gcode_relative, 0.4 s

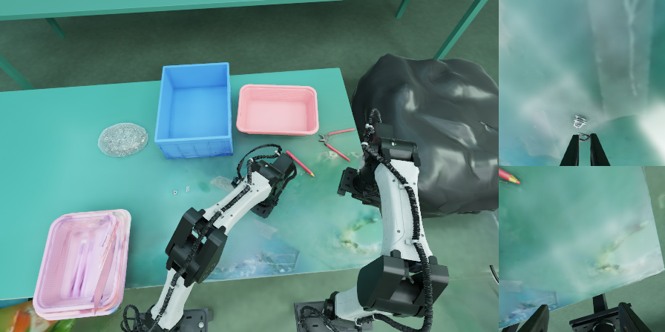R 292 -298 174, 0 1 -100, -42 -91 -1, 59. L 321 -61 35, -1 0 -100, 81 -58 0, 11. Camera 47 -16 899, 44 -1 -90, -6 -100 -2

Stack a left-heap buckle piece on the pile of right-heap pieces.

T1 G91 G1 X0.0 Y0.0 Z0.0 A0.0 B0.0 C0.0 S60.4
T2 G91 G1 X0.2 Y0.4 Z0.0 A0.0 B0.0 C0.0 S6.9
